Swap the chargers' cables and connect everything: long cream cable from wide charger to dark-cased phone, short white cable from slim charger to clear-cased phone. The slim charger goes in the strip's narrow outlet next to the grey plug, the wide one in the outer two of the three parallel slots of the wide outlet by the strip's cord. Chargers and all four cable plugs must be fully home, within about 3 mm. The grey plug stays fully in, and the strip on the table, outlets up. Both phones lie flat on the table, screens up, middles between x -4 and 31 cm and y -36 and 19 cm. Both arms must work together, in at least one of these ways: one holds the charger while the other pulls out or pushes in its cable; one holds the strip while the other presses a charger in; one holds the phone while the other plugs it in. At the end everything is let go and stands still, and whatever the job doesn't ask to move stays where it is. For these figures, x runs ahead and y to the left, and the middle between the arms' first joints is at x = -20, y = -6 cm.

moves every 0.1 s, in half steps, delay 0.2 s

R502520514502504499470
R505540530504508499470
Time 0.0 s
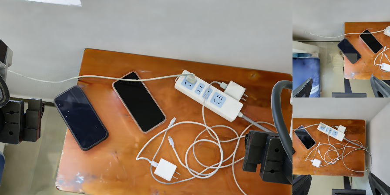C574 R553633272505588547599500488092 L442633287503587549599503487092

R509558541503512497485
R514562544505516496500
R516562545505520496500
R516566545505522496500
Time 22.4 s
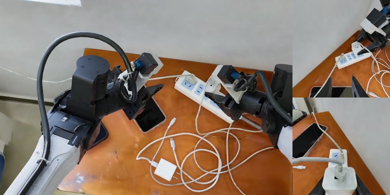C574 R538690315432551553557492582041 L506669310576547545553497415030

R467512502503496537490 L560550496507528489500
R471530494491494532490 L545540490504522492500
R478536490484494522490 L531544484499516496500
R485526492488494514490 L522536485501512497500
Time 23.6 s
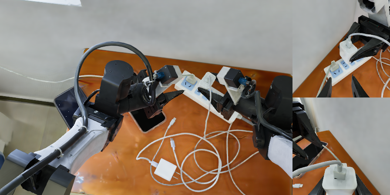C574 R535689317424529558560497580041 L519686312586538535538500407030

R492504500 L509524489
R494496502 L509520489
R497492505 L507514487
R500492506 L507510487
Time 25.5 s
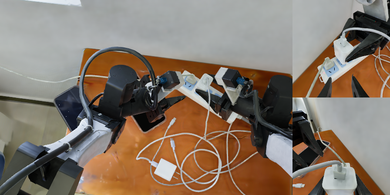C574 R533691316422529555558500582041 L520690310586539532535498406030

R499504504
R501504502
R501506502
R501506504
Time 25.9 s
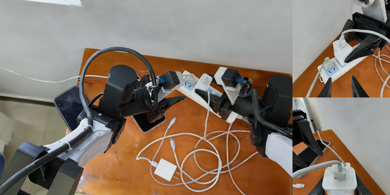C574 R533691316422529555558500582041 L520690310586539532535498406030

R501504502
hold
hold
hold
R503504501
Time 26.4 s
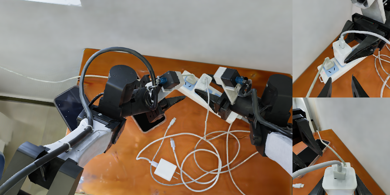C574 R533692317422529555557500582041 L520690310586539532535498406030

R503506501
R503508501
R503508503498502501490
R503506503
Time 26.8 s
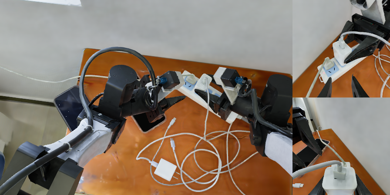C574 R533693317422530555558500582041 L520690310586539532535498406030

R503506503
R503508503
R503512503496502501490
R503514501
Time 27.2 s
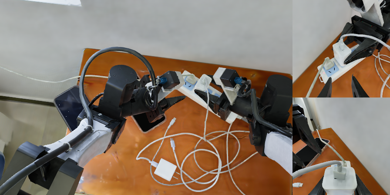C574 R533694317422530555558500582041 L520690310586539532535498406030

R504516501
R504512501
R504506501
hold
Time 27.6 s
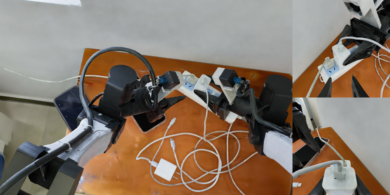C574 R533695317422531555558501582041 L520690310586539532535498406030

hold
hold
hold
hold
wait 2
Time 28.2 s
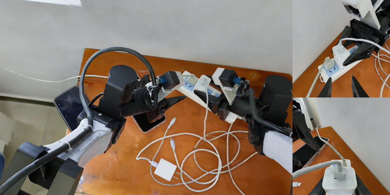C574 R533696317422531555558502581041 L520690310586539532535498406030

R501506497
R501514496497502499490
R502520493
R503526491495504497490
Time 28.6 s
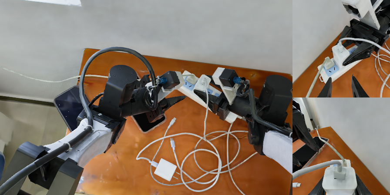C574 R533696317422530555558502581041 L520690310586539532535498406030

R503532489493504498490
R504538486491504497490
R505544484489506497490
R505550482487506498490
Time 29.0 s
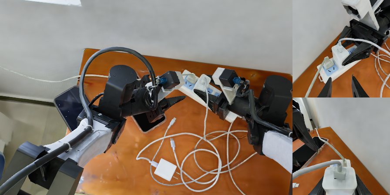C574 R533696318422530555558501581041 L520690310586539532535498406030

R505556482486506496490
R506562479484508495490
R508566479482508495490
R509572476480510496490
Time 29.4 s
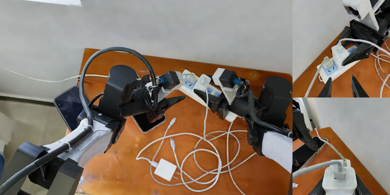C574 R533696318422529556558500581041 L520690310586539532535498406030

R507572477479510494490
R507572477479510494490
R510572478479510494490
R510572478477510494490
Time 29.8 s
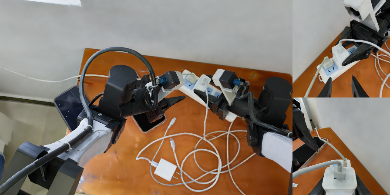C574 R533696318422528556558499581041 L520690310586539532535498406030

R510572478477510494490
R508570479477510494490
R506562479482508495490
R505552482484506496490
R504542484487504498490
R502532485491502497490
R500524487493502498490
R498516488496500499490
R500516487
R501518489
R501520489493500498490
R501518489493500498490
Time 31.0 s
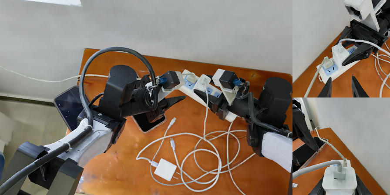C574 R533696318422528556558498581041 L520690310586539532535498406030

R501518489
R501518489
R499516490
R500516492
R500516492
R501514491
R500514492
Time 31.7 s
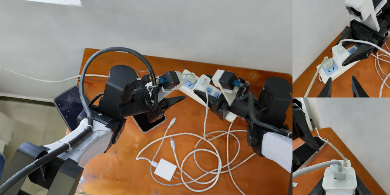C574 R533696318422528556557497582041 L520690310586539532535498406030

R500514492
R500514492494502502490
R500514492494502502490
R500514492494502502490
R500514492494502502490
R500514492494502502490
R501514491494502502490
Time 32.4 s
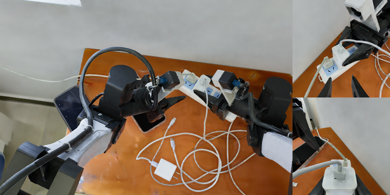C574 R533696317422528556557497582041 L520690310586539532535498406030

R500512492494502500490
R500512494494502500490
R500512494
R502514493494502500490
R502520493492502500490
R503528491489504499490
R503536491487506500490
R505542488485506498490
R507548489482508497490
R507554489482508497490
R509560489480510496490
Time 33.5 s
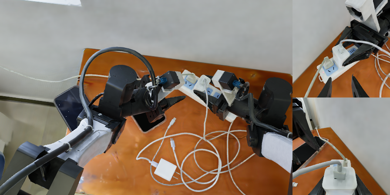C574 R533696317422528556558497582041 L520690310586539532535498406030

R508560491482510495490
R510566491480510496490
R512572490477512494490
R512572490477512494490
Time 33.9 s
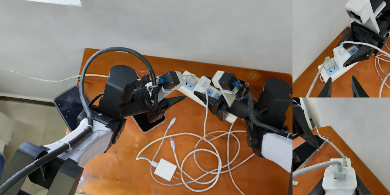C574 R533697317422529556558499581041 L520690310586539532535498406029

R512572490477512494490
R512572490477512494490
R512572490477512494490
R512572490477512494490
R512572492479512494490
R510560493482510495490
R509548495486508496490
R508538498489506497490
R504528499491504499490
R501520497494500500490
R500510500498500501490
R500510500
R500510500
R500512500
R500512500
R500512500
R500512500
R500512500
R500512500
R500512500
R500512500
R500512500
R500512500
R500510500
R500510500 L517492507500500500494
R500510500 L533484513502500499494
R500510500 L549476523
R500510500 L554466532504496501500
R500510500 L539468532504494499500
R500510500 L535478531504494499500
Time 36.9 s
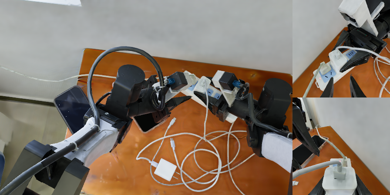C574 R533697317422529556558499581041 L525690310587540530533499406024

R502510499 L530488530
R500512500 L527490527
R500510500 L526490523
R500510500 L524488522
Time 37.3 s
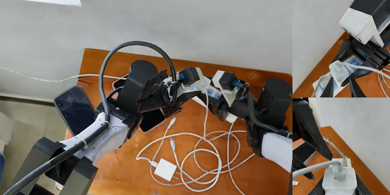C574 R533697317422529556558499581041 L530689312586540531534501406024

R500510500 L524490522
R500510500 L521490521
R500510500 L521490521
R500510500 L520494519
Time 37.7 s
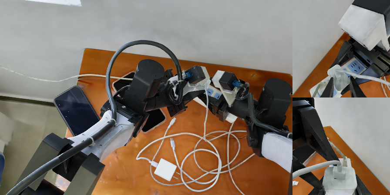C574 R533697317422529556558499581041 L533690313586540531534501406024

R500512500 L516496518
R502510499 L512496517
R500510500 L509496514
R500510500 L507496515
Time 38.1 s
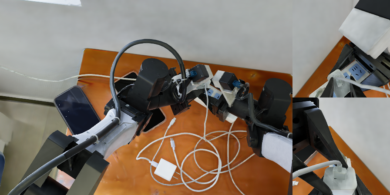C574 R533697317422529556558499581041 L535690314586540532534501406024

R500510500 L506496513
R500512500 L506496513
R500510500 L505496509
R500510500 L502496508
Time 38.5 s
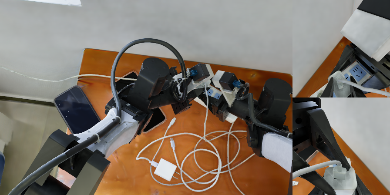C574 R533697317422529556558499581041 L536690315586539532534501406024

R500510500 L502496506
R500510500 L501496504
R502510499 L499496504
R502510499 L499496503
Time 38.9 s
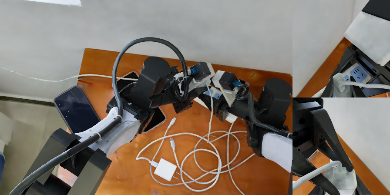C574 R533697317422529556558500581041 L536690316586539532535500406024

R500510500
R500510500
R500510500
R500510500
R500510500
R500510500
R500510500
R500510500
R502512499 L501498502500500500477
R500510500 L501498502500500500477
R500510500 L500498500500500500488
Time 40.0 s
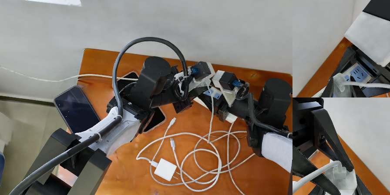C574 R533697317422529556558500581041 L536690316586539533535500406019

R500510500 L500498500500500500488
R500510500 L500498500500500500488
R502518499496500499490
R503524497493502498490
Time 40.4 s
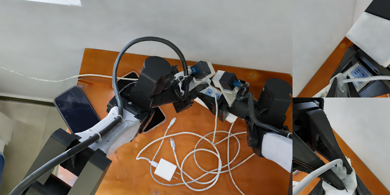C574 R533697317422529556558500581041 L536690316586540533536500407013

R503530497493504498490 L502490499501502497490
R505536496491504497490 L503482501
R505536496491504497490 L504476501505502496490
R505536496491504497490 L506470500507502496490
R505536496491504497490 L506462500506504494490
R505536496491504497490 L505456503506502494490
R505536496491504497490 L503448501505502496490
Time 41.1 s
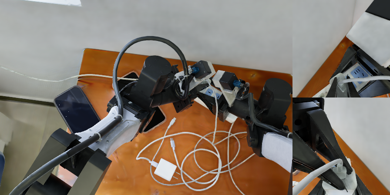C574 R533697317422529556558500581041 L536690316586540533536500407013

R505536496491506497490 L499444498503500497490
R505536496491506497490 L499442498
R503530497492504496490 L501446497507500496490
R504524499494504495490 L503448497506502494490
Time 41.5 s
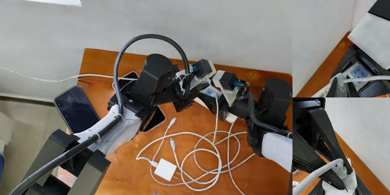C574 R533697317422528555558500582041 L536690316585542532536499407013

R504522499495504497490 L503448497508502493490
R503516501497502497490 L503448497508502493490
R503512501 L503448497508504493490
R503510501499502498490 L501448497508502491490
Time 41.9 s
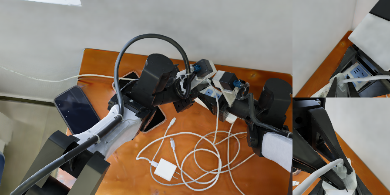C574 R533697317422528555558500582041 L536690316584543532536498407013

R503510501 L503448497508502491490
R503510501 L503450497508504491490
R503512501 L504452499508502491490
R503512503 L504454499508502491490
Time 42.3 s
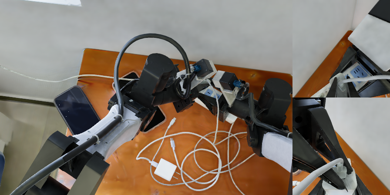C574 R533697316421528555557501582041 L536690316584544532536498407013

R503512503 L504460499506502494490
R503512501 L501508496
R501512502 L504538492493504504490
R501512502 L503552495490502507490
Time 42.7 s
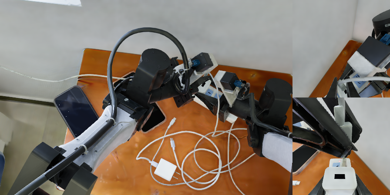C574 R533697317421528555557501582041 L536678317586536535537503407013

R501512502 L501552497490500507490
R501512502 L501550497492500507490
R501512502 L499538498494500506490
R501512502 L500522500
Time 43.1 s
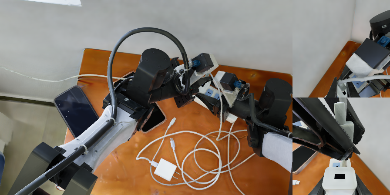C574 R533697316421528555557500582041 L536679316587537534536502407013

R501512502 L500518500
R501512502 L500510500
R501512502
R501512502 L499494503
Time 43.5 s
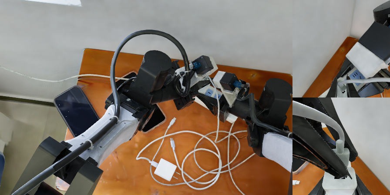C574 R533697316421528555557500582041 L536683316586539532535500406013

R501512502 L499494503
R501512502 L499494503
R501512502 L499494503
R501512502 L499494503
R501512502 L499494503
R501512502 L499494503
R501512502 L498494501
R501512502 L500494500
R501512502 L500498500
R501512502 L502500499
R501512502
R501512502
R501512502
R501512502
R501512502
R501512502
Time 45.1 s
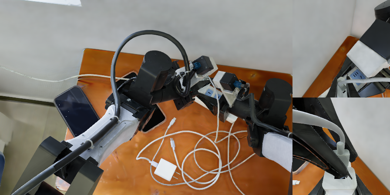C574 R533697316421528555557500582041 L536684316586540533536500407013

R501512502 L501504497
R501512502 L499504498
R501512502 L499504498
R501512502 L497506499
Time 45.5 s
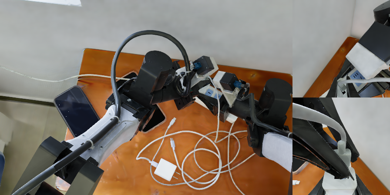C574 R533697316421528555557500582041 L537683316586539533535501406013

R501512502 L499504498
R501512502 L499504498
R501512502 L497504499
R501512502 L497508499496500501490
R501512502 L499510496
R501512502 L499512496
R501512502 L498514494
R501512502 L498514494
R501512502 L498516494
R501512502 L496516495495500504490
R501512502 L496516495495500504490
R501512502 L498516494
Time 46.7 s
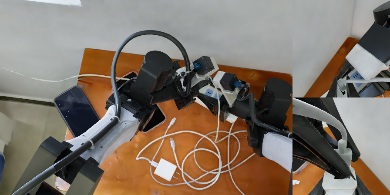C574 R533697316421528555557500582041 L537683316586539533535501406013

R501512502 L498514494
R501512502 L496514495
R501512502 L497514497
R501512502 L497510499
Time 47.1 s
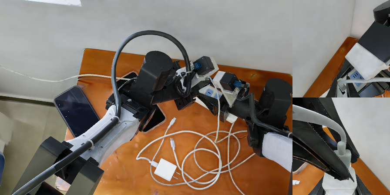C574 R533697316421528555557500582041 L537683316586539533535501406013

R501512502 L497508499
R501512502 L499506498
R501512502 L500506500
R501512502
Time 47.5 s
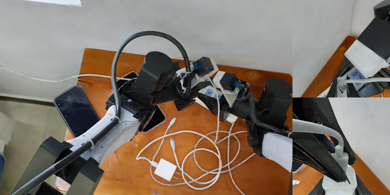C574 R533697316421528555557500582041 L537684316586540532535500406013

R501512502
R501512502
R501512502
R501512502
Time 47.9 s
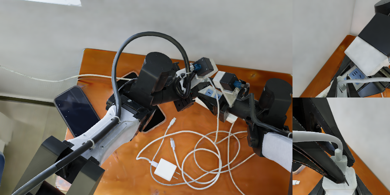C574 R533697316421528555557500582041 L536685316585541532535500406013

R501512502 L501500502
R501512502 L501504502
R501512502 L501506502
R501512502 L501506502498500501490
R501512502 L501504502
R501512502 L501504504
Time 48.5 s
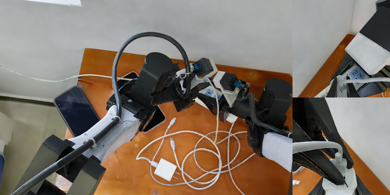C574 R533697316421528555557500582041 L536686315585542532535499407013

R501512502 L501506504
R501512502 L503508501
R501512502 L503504501
R501512502
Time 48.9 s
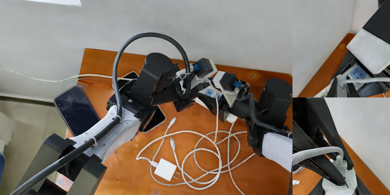C574 R533697316421528555557500582041 L536687316585542532536499407013

R501512502
R501512502
R501512502
R501512502
R501512502
R501512502
